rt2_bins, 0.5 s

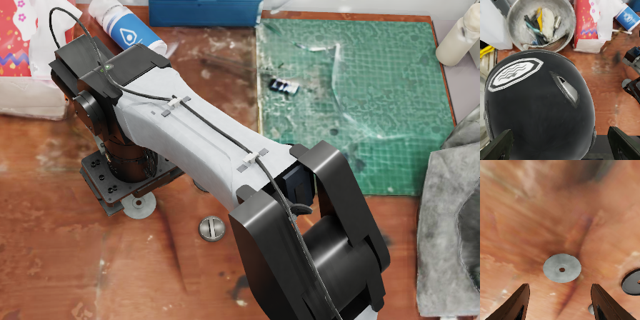R 327 28 39, -1 -1 -100, 53 -85 0, 61. L 281 279 299, 47 2 -88, 1 -100 -2, 92. Camera 8 0 798, 43 -13 -89, -6 -99 11

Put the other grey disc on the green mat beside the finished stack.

0 129 127 115 128 128 128 84 128 128 128 128 128 128 0
